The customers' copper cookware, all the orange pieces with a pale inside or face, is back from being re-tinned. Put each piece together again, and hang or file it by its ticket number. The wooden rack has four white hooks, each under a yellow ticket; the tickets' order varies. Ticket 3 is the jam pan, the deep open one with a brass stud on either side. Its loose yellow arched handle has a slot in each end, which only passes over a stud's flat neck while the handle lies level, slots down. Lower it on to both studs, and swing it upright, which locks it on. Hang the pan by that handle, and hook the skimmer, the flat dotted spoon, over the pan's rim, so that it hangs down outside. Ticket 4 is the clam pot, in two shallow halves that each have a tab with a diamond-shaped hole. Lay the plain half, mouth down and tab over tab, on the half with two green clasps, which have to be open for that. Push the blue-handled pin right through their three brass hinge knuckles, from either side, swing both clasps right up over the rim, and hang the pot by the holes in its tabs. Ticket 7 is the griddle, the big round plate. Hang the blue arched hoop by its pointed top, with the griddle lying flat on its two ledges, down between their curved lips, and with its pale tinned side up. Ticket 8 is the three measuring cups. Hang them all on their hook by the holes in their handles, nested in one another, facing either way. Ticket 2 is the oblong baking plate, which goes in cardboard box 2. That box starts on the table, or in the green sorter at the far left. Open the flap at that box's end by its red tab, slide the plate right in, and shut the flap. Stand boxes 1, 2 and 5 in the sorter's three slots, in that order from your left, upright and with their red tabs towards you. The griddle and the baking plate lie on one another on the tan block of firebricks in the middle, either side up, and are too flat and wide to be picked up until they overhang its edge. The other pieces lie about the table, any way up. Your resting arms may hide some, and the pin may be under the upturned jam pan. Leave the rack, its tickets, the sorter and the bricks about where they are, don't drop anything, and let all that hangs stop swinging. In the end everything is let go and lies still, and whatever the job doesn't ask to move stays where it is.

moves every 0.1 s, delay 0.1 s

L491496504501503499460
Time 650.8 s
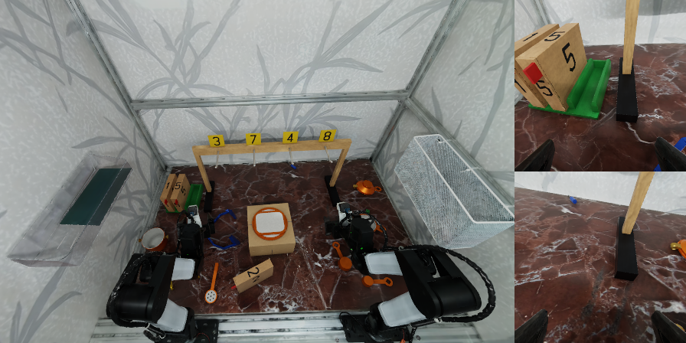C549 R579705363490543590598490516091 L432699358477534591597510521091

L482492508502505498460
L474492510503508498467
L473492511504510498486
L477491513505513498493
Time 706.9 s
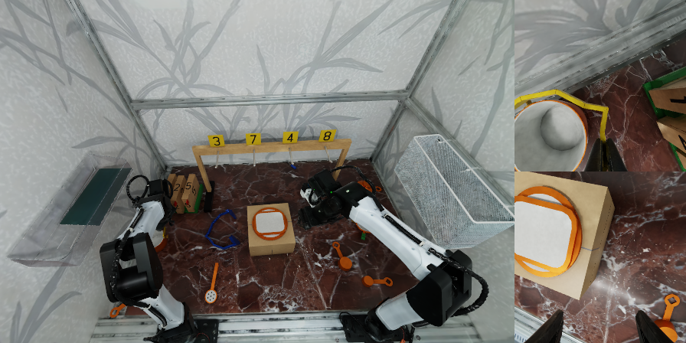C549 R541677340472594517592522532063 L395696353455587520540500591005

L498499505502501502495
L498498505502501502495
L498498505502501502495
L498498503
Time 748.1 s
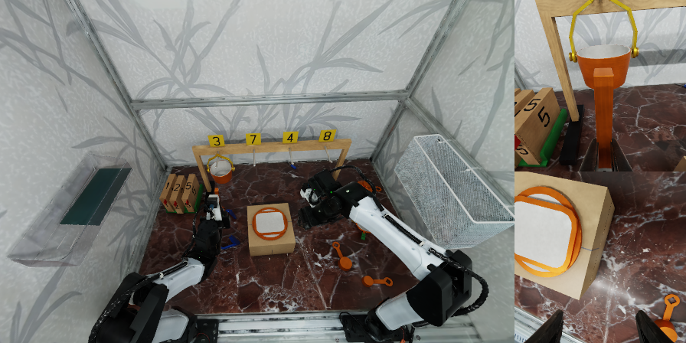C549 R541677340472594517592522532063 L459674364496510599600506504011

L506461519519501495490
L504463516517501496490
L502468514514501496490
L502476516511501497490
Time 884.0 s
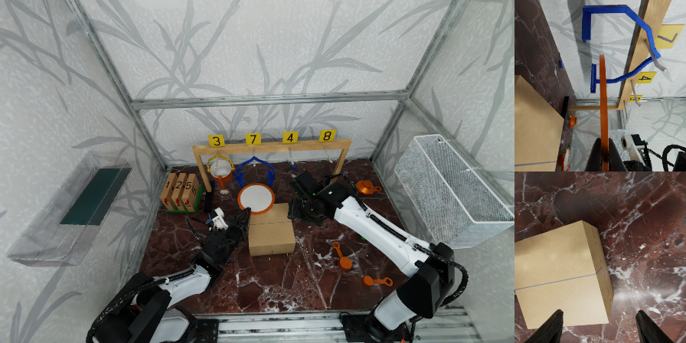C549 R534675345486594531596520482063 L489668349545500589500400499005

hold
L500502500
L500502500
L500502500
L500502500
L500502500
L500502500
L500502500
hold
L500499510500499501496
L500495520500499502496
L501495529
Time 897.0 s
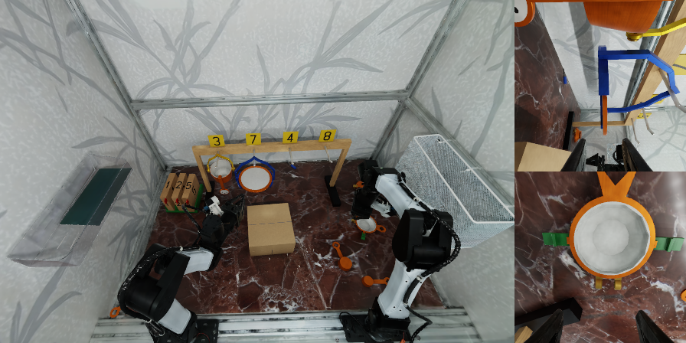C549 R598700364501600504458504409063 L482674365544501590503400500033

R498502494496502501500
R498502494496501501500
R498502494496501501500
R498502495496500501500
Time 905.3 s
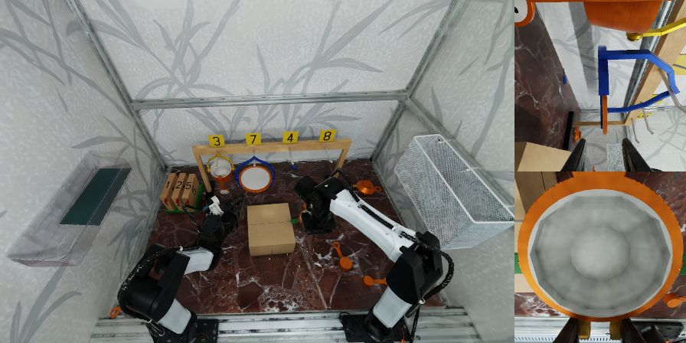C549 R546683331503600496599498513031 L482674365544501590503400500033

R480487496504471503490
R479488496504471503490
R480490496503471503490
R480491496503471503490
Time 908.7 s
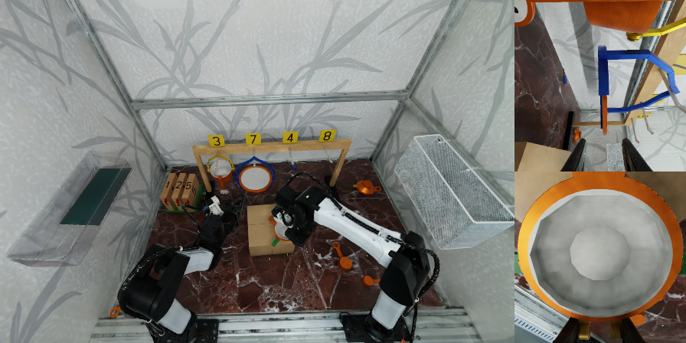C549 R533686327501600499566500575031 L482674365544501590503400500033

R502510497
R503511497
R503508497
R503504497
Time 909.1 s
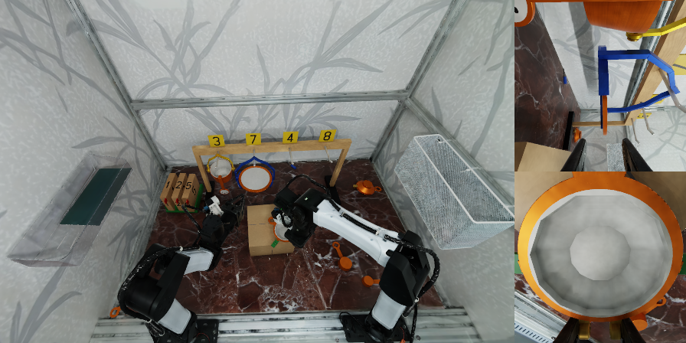C549 R533688327500600499566500575031 L482674365544501590503400500033

R503502497
R504502496
R504502495
R504502495
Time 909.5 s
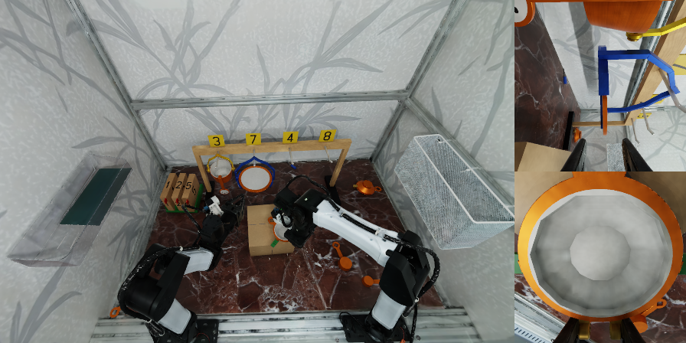C549 R533689327500600500566500575031 L482674365544501590503400500033

R504501496
R504501496
R503501497
R502501497
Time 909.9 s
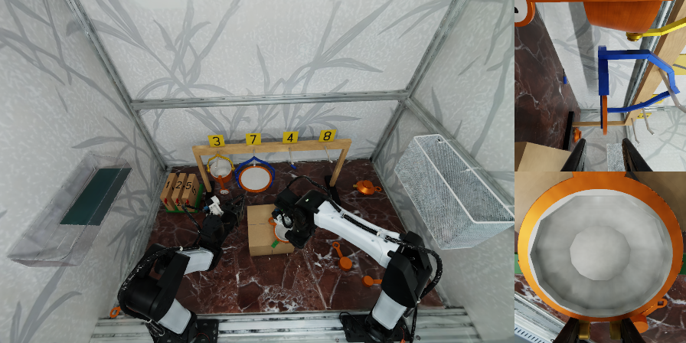C549 R533689327500600500566500575031 L482674365544501590503400500033

R502501498
R502501498
R502501498
R501501499
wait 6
R501501499499499499517
R501501499499499499517
R501501499499499499515
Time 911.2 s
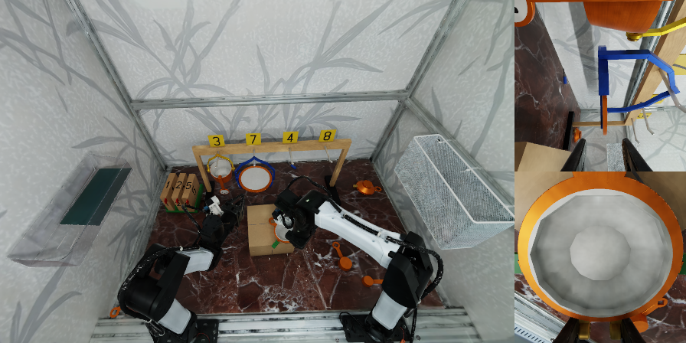C549 R534689326501600499566500575046 L482674365544501590503400500033

hold
R497501503
R497501503
R500489499
R504477496
R501467500
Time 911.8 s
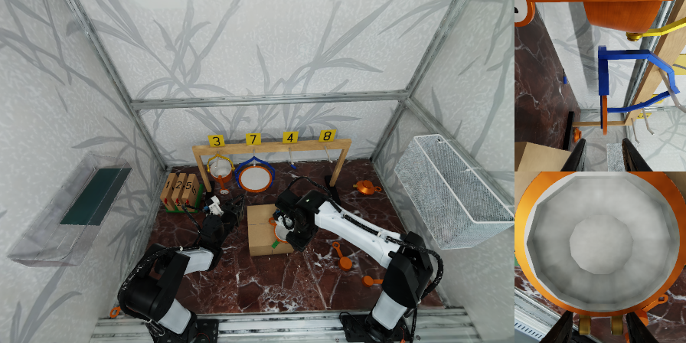C549 R535688325502600498566500576046 L482674365544501590503400500033

R496460504
R497470503
R501487499
R505503495497500496500
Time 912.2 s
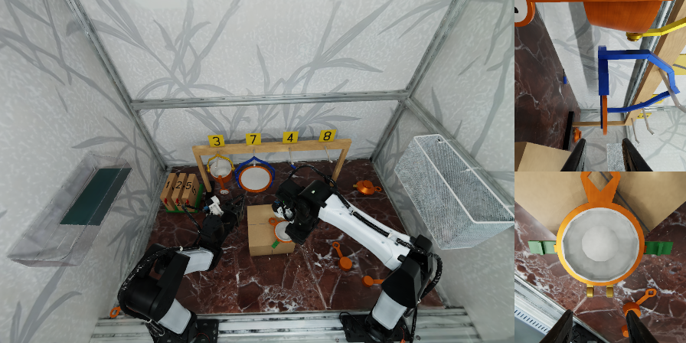C549 R533676327498600502565500576046 L482674365544501590503400500033

R503505496497500497500
R501504498
R501504499
R500503500
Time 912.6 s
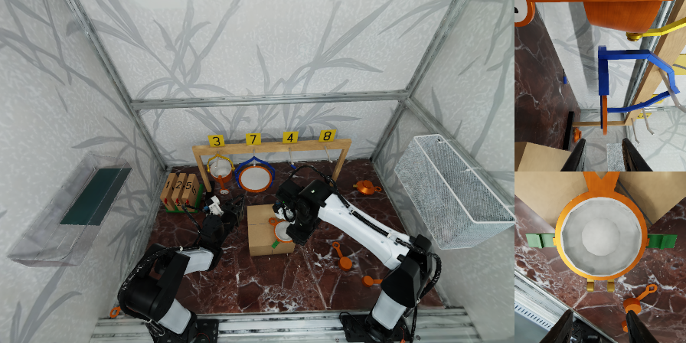C549 R534677326500600500565500576046 L482674365544501590503400500033

hold
hold
hold
hold
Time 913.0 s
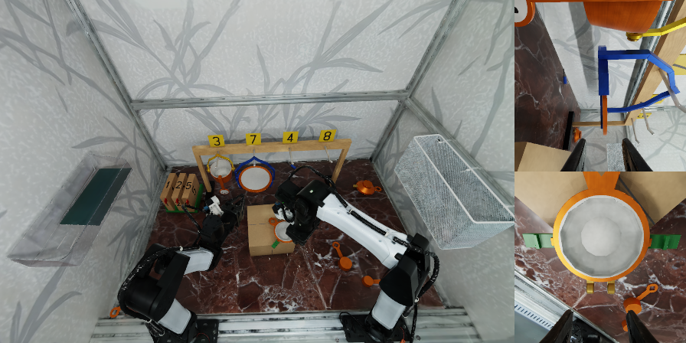C549 R534678326501600499565500576046 L482674365544501590503400500033

hold
R508498507503505500528
R516497513506509500528
R524498517509513500515
R529496519512516501500
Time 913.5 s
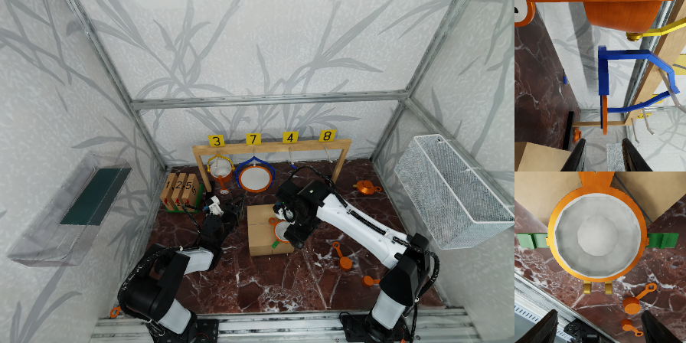C549 R537679328503600500568498573073 L482674365544501590503400500033

R529491521515517502500
R527489522516517503500
R526489524516518503500
R526490525516518502500
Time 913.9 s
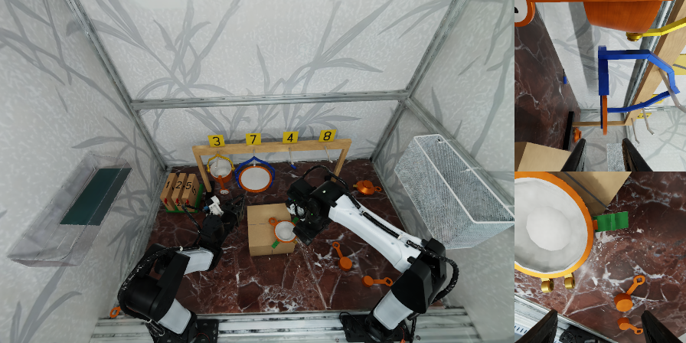C549 R545679332504599509578491562073 L482674365544501590503400500033

R529491527517519502500
R532490528519521502500
R538490529520523502500
R540489531522524502500
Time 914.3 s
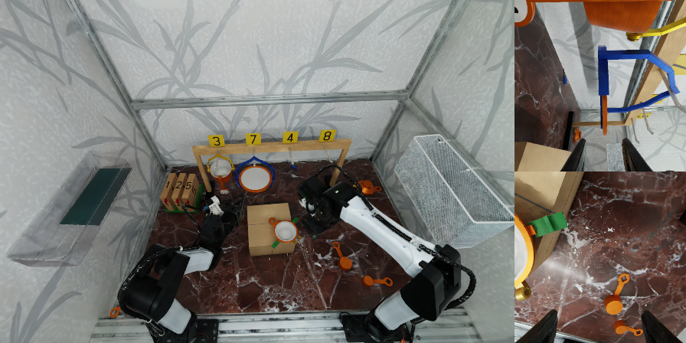C549 R555679338508598519587484546073 L482674365544501590503400500033

R541489533523525502500
R541489534524525502500
R541490536524525502500
R541490538524525502500
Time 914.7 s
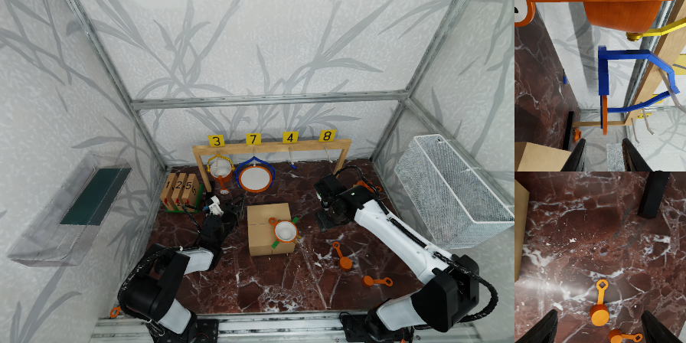C549 R567680345514594532595478523073 L482674365544501590503400500033

R529489531520519502500
R528490532520518501500
R530491534521519501500
R527491530519517501500
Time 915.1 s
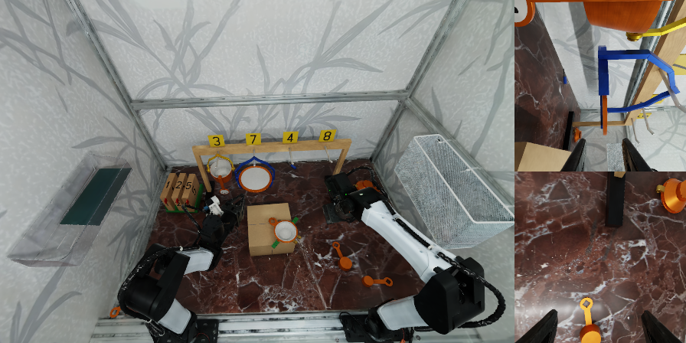C549 R576681352521589540597476504073 L482674365544501590503400500033

R531494533519518501500
R532497536520519501500
R530500534518518501500
R532505536518518500500
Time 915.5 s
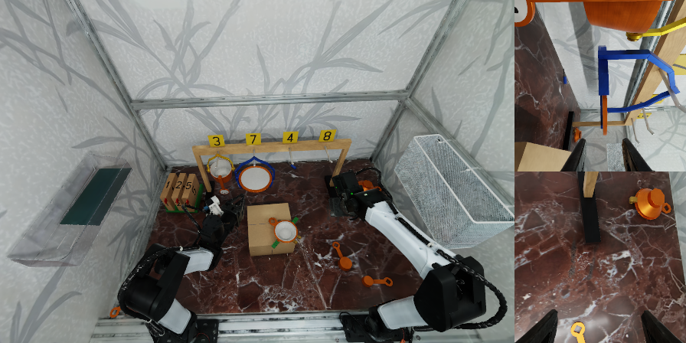C549 R584682360528584547596476486073 L482674365544501590503400500033

R531507538518518500500
R531507537518518500500
R532507539519519500500
R533506540520519500500
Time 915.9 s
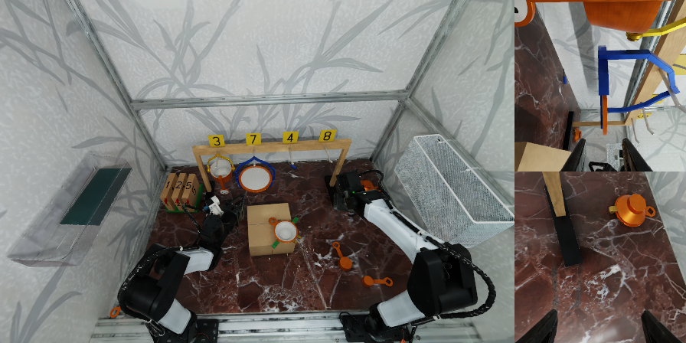C549 R592688368535579550593478470073 L482674365544501590503400500033

R532505538520519500500
R534505538520519500500
R535505538521520500500
R533504536520519499500
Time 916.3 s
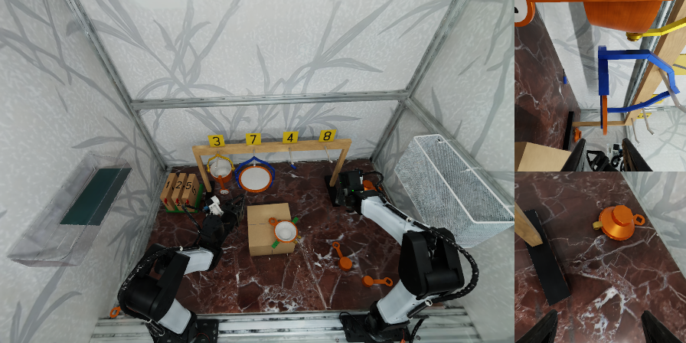C549 R600694377543574552587481454073 L482674365544501590503400500033

R534503537521520499500
R535500540522520499500
R532493538522518499500
R531490536522517499500
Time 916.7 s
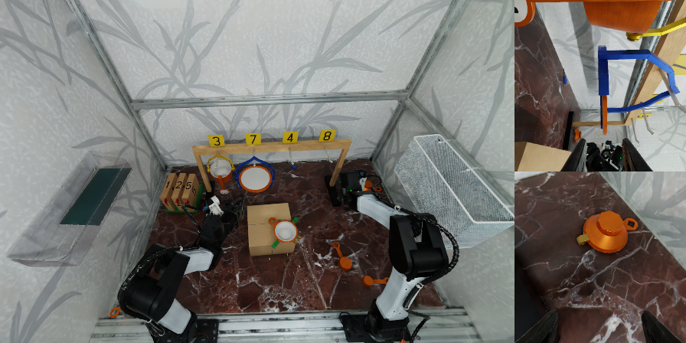C549 R607703385552569551579485440073 L482674365544501590503400500033

R528490532521516499500
R522488526518513499500
R521490524516512499500
R521490522515512499500
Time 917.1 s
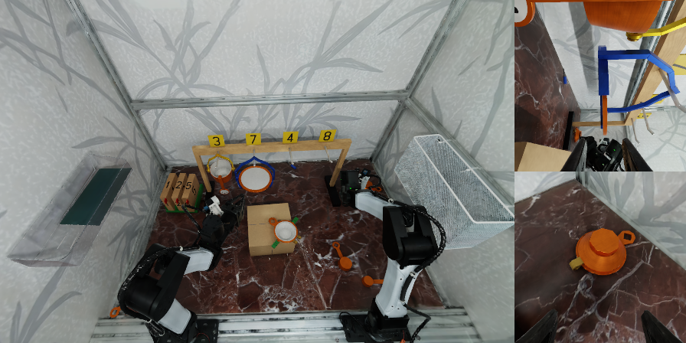C549 R612705391557564552573490432073 L482674365544501590503400500033

R522490523515512499500
R519489517513510499500
R517489514512509499500
R516489513512509499500
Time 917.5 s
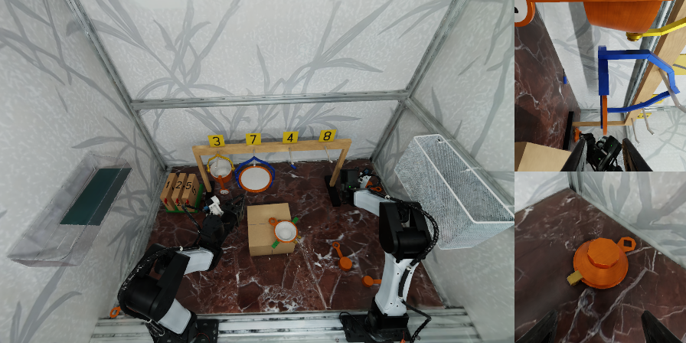C549 R614706395560561551569493428073 L482674365544501590503400500033

R516490515512509499500
R517491514512509499500
R517491514511508499500
R517491513511508499500
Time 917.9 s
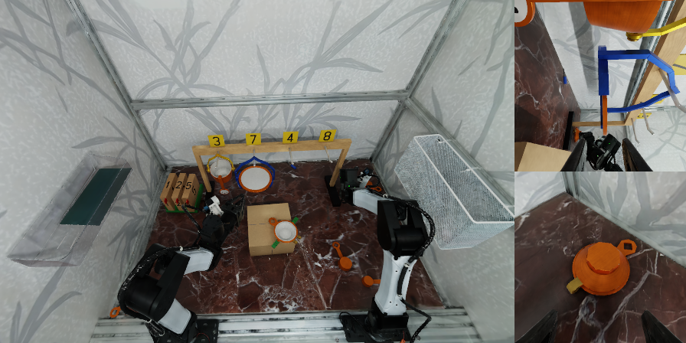C549 R616708397562560551566495425073 L482674365544501590503400500033

R515489513511508499500
R513488510510507499500
R512487509509506499500
R512487508509505499500
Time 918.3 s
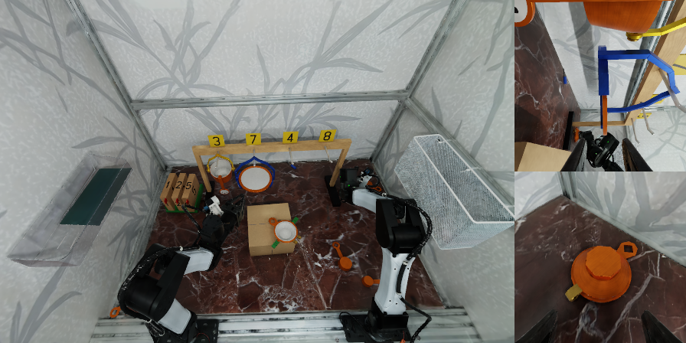C549 R617708398563559550564497423073 L482674365544501590503400500033

R511487508509505499500
R511488507508505499500
R510490506507504499500
R506493504505503499500
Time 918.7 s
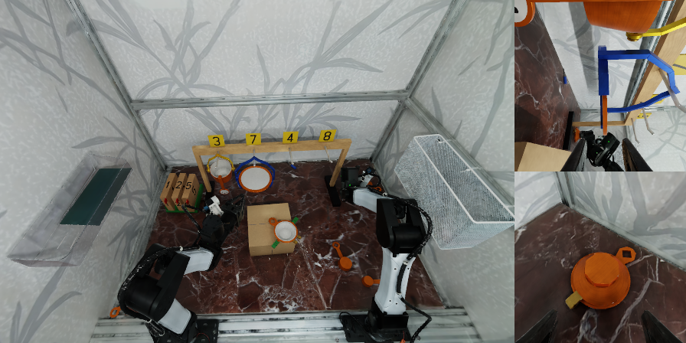C549 R619706400565556551562501421073 L482674365544501590503400500033

R502497502503501499500
hold
hold
R499502499
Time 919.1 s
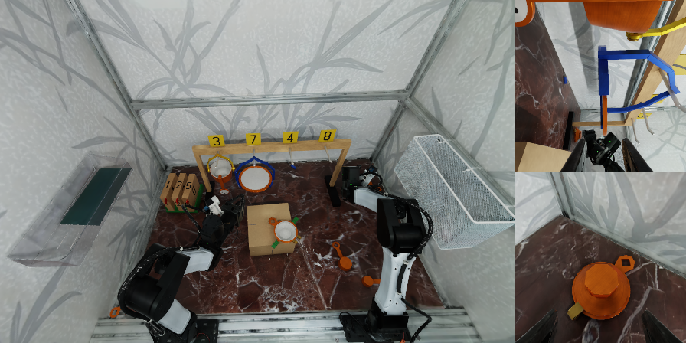C549 R620704401566554552560503420073 L482674365544501590503400500033

R499503498
R499503498
R499503498
R499503498
R499503498
R499503498
R499503498
R499502499
hold
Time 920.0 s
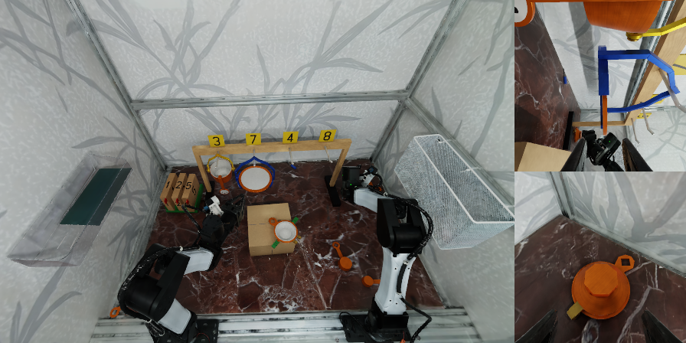C549 R620705401566554552560503420073 L482674365544501590503400500033

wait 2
R508503507
R515505512
R517505516501500500500
R517503517503499501500
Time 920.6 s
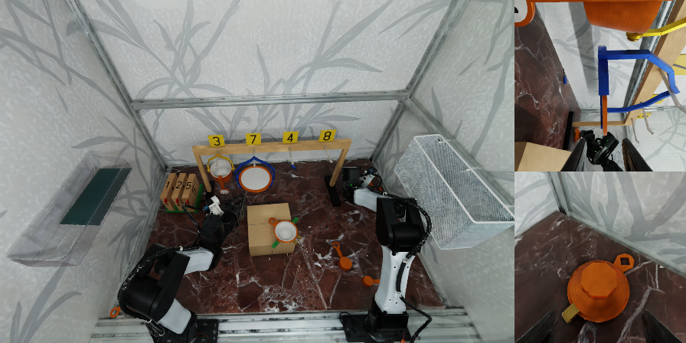C549 R623709401567555550560500420073 L482674365544501590503400500033

R512499516504499501500
R508498516505498501500
R506497516505498501500
R506497515504498501500
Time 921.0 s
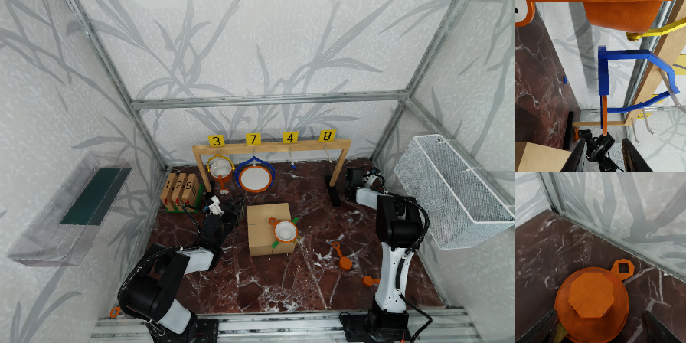C549 R627712403567555550560500420073 L482674365544501590503400500033

R505496514504499501500
R506495514504499500500
R506495513504499500500
R506496513504499501500
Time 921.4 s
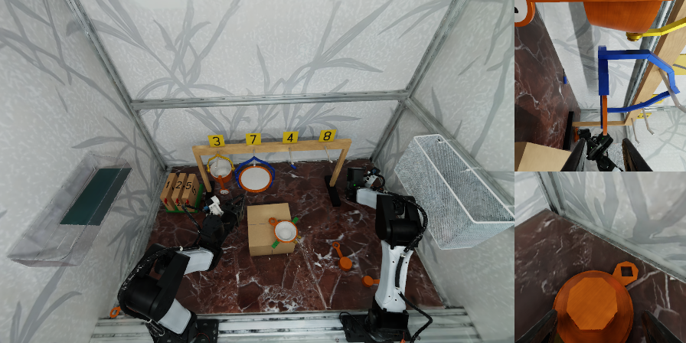C549 R628713405567555550560500420073 L482674365544501590503400500033

R505495511504499501500
R503494509503499501500
R502494508
R501494508
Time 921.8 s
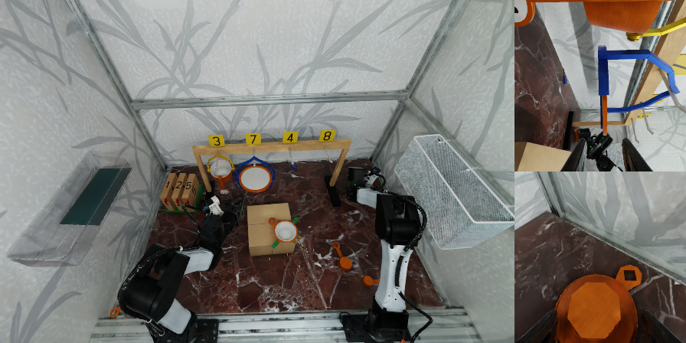C549 R629713406567554551560501420073 L482674365544501590503400500033

R501494508
R501495506
R501497503
R500499502
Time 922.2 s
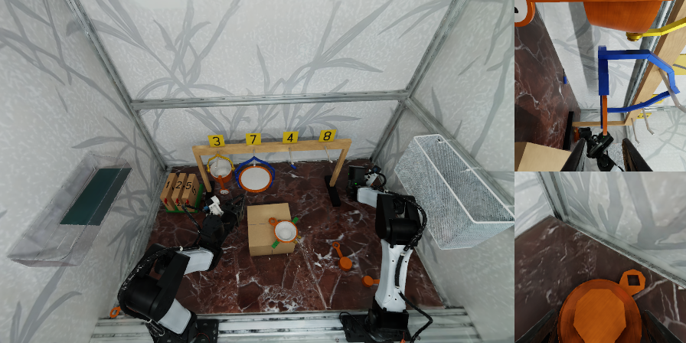C549 R629712407566554552560503420073 L482674365544501590503400500033

hold
hold
hold
hold
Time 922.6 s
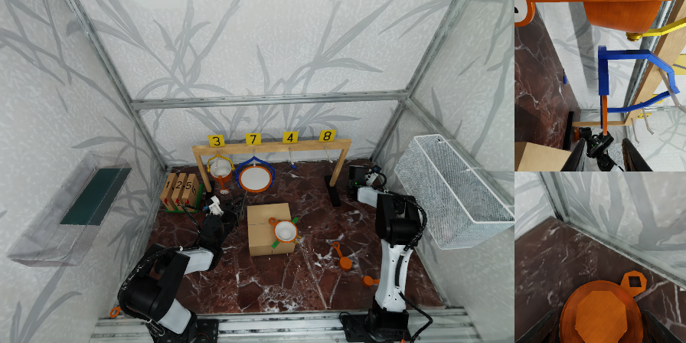C549 R629712408566554552561503420073 L482674365544501590503400500033

hold
R500500500500500500460
R500500500500500500460
R500500500500500500460
R499506496498500500460
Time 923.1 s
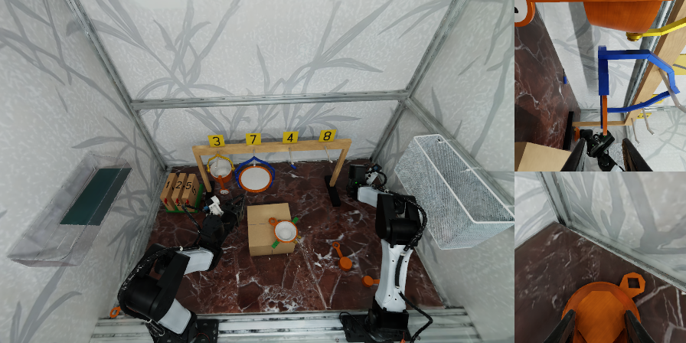C549 R629710409566553553561505421041 L482674365544501590503400500033

R499505496498500500460
R499505496498500500460
R499505496
R499505496
R499505496
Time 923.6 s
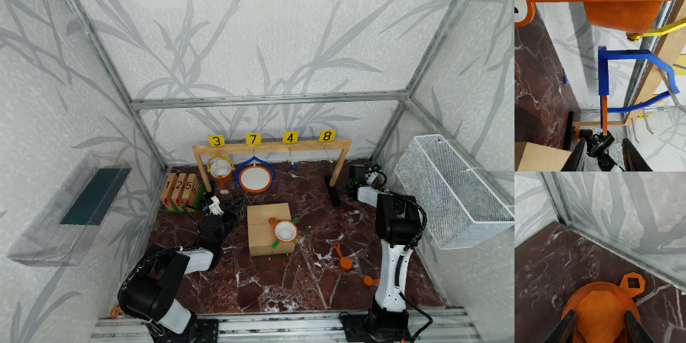C549 R629710409566553553561504421041 L482674365544501590503400500033

R500505496
R500505496
R499505496
R499504496
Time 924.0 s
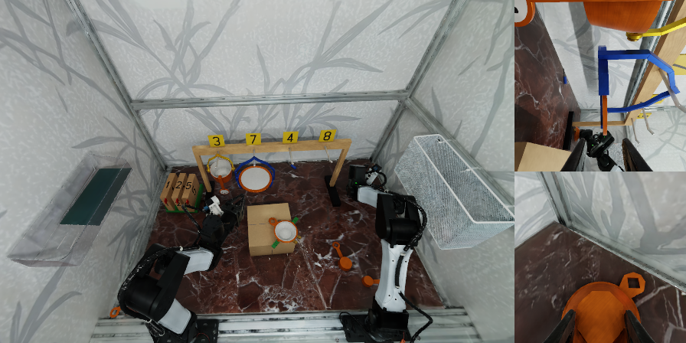C549 R629710409566552554561505421041 L482674365544501590503400500033

R499504496
R500504496
R500504496
R500504497
R499504497
R499503497
R500503497
R500503497
R500503497
R499503497
R500503497
R499503498
R500503498
R499503499
R500503499
R500503499
R500503499
R499503499
R499503499
R500503499
R500503499
R500502499
R499488496
R499472493
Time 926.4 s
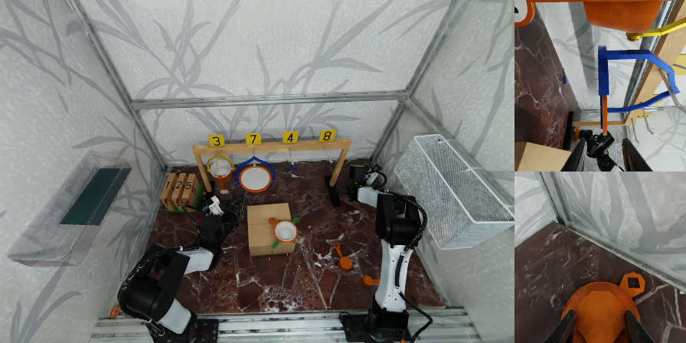C549 R629710408566553553560504420041 L482674365544501590503400500033

R495463492498498500490
R492454495500497500490
R488449496503496499490
R486444497506495498490
